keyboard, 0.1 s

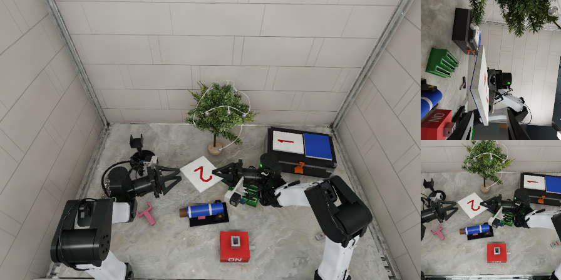R 27 732 467, -99 5 13, 3 99 -13, 9. L -105 722 452, 93 1 38, -2 -100 8, 40. Camera 922, 1 76 65, 100 -1 0

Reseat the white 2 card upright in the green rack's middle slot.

R> r1 x9 L> x1
